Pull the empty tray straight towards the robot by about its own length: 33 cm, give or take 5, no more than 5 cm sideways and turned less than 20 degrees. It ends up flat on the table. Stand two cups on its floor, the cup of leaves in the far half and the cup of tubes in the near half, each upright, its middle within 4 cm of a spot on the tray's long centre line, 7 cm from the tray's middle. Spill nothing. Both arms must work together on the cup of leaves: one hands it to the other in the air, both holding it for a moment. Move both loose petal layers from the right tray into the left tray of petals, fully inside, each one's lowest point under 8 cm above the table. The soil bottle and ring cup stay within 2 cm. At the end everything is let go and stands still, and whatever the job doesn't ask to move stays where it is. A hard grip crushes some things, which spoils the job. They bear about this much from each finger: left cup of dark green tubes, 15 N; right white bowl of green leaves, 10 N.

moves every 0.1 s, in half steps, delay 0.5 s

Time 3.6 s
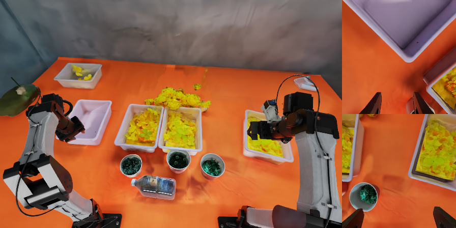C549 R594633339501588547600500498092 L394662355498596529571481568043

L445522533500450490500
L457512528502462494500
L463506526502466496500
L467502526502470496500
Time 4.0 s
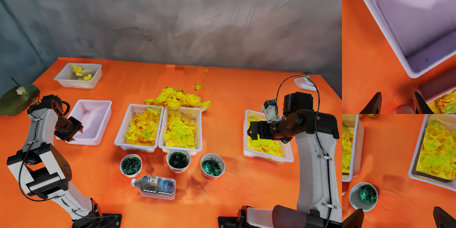C549 R594633339501588547600500498092 L388668358499597523550481584043

L467504524502472496500
L471506515502476496500
L477504513502480496500
L479500513502482496500
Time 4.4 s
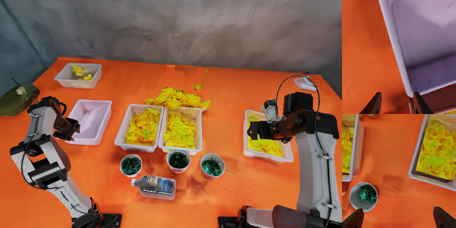C549 R594633339501588547600500498092 L383674361500598519530482594043

L479500515502484496500
L479500515502484496500
L479502515502484498500
L483496513504488498500
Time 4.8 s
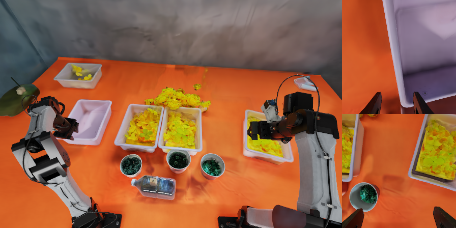C549 R594633339501588547600500498092 L379677364500598517518483597043

L486494511504492500500
L488490511504494500500
L490490508504496500500
L490490510
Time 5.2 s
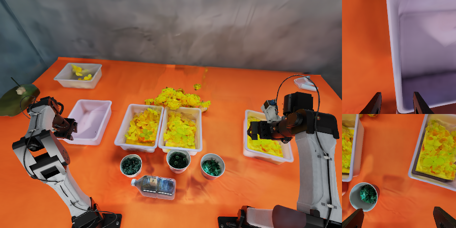C549 R594633339501588547600500498092 L377678365501599516511484598043

L490490508
L492492506
L496496504
hold
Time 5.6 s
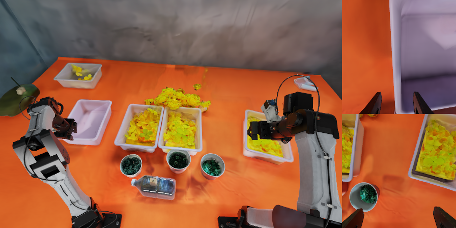C549 R594633339501588547600500498092 L377679365501599516508484598043

hold
hold
hold
hold
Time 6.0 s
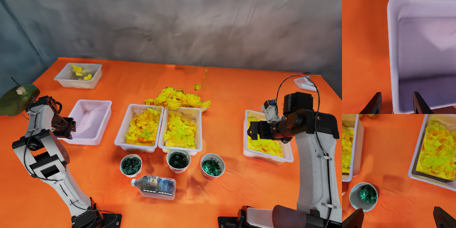C549 R594633339501588547600500498092 L375678366500598517507483598043

L500518502
L500538504
L502552504
L508562496494500496500
L510558494494502496500
L512550493494502496500
L512542493
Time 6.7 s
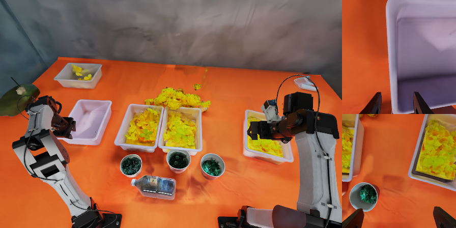C549 R594633339501588547600500498092 L375678367500598519507481598043

L512538493
L512536493
L512536493
L512538495
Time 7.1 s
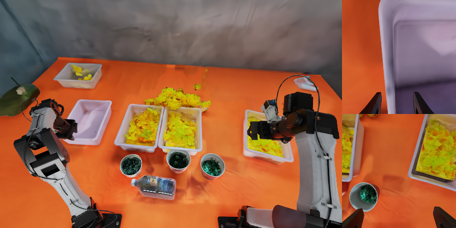C549 R594633339501588547600500498092 L374684368500598519506481598043

L512536493
L514530491
L514524491
L512520493
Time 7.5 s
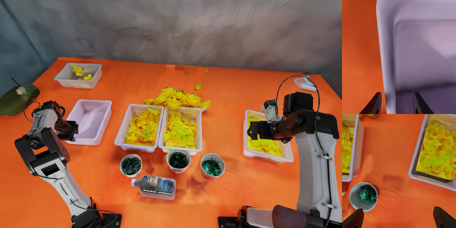C549 R594633339501588547600500498092 L374687369500598519506481598043

L512518493
L512518493
L508514494
L506508498
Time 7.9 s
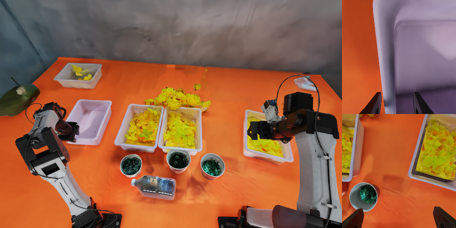C549 R594633339501588547600500498092 L374690369500598518506482598043

L504504500
L504502500
hold
hold
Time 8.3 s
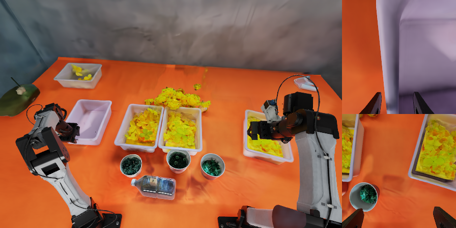C549 R594633339501588547600500498092 L375691368501598517506483598043

hold
L500500500500500500466
L500500500500500500466
L500500500500500500486
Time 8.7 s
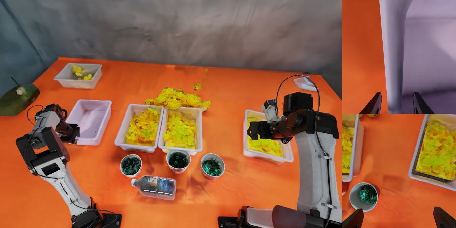C549 R594633339501588547600500498092 L375692367501599517506483598043

hold
hold
hold
L499496476
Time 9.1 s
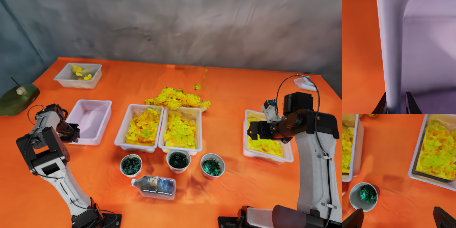C549 R594633339501588547600500498092 L375692368501599517506483598018

L500492452
L501490426
L496490408
L487490402
L485488403
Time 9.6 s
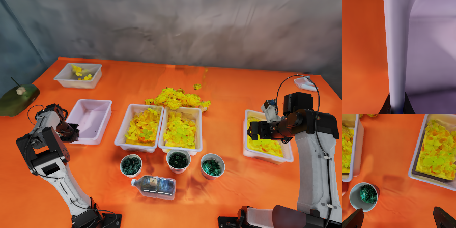C549 R594633339501588547600500498092 L375692368501598517506483598013

L485488403
L486488405500502506500
L486488407500504506500
L486486407500504506500
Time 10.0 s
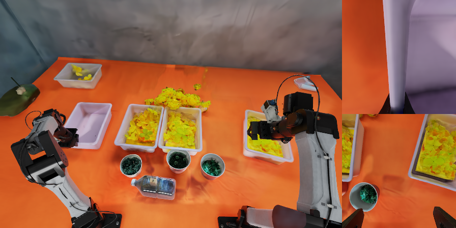C549 R594633339501588547600500498092 L377692358503598517506482598013

L486486409500504508500
L486486409500504508500
L488486408500506508500
L488486408502506508500
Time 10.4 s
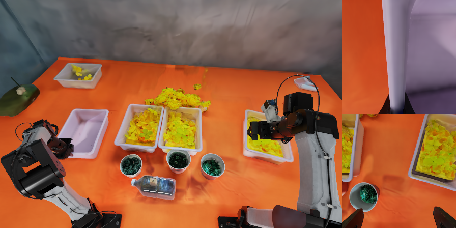C549 R594633339501588547600500498092 L377692344504598517504483598013

L488486408502506508500
L490486408500506506500
L492486410500508506500
L494486410500508506500
